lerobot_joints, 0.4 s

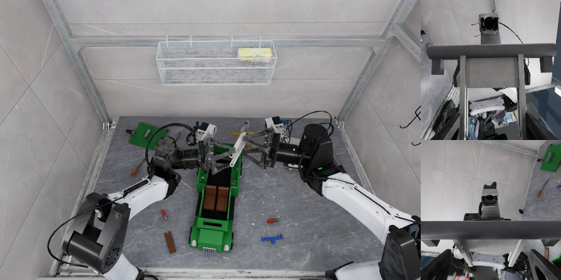R joints 20 82 57 20 -56 75, 328 -39 330, 25 97 -5, 18 -9 -98, 89. L joints -24 92 52 52 65 -90, 301 7 320, 0 -99 10, -19 10 98, 70. Camera -111 65 899, 63 0 -78, 0 -100 0
{"right_j1.pos": 19.7, "right_j2.pos": 81.6, "right_j3.pos": 56.6, "right_j4.pos": 20.4, "right_j5.pos": -56.0, "right_j6.pos": 74.6, "right_grip.pos": 95, "left_j1.pos": -24.4, "left_j2.pos": 92.1, "left_j3.pos": 52.5, "left_j4.pos": 52.4, "left_j5.pos": 65.2, "left_j6.pos": -89.9, "left_grip.pos": 75}

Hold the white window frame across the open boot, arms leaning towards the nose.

{"right_j1.pos": 21.4, "right_j2.pos": 83.1, "right_j3.pos": 58.0, "right_j4.pos": 21.6, "right_j5.pos": -53.2, "right_j6.pos": 74.9, "right_grip.pos": 94, "left_j1.pos": -24.4, "left_j2.pos": 92.1, "left_j3.pos": 52.5, "left_j4.pos": 52.4, "left_j5.pos": 65.2, "left_j6.pos": -89.8, "left_grip.pos": 31}
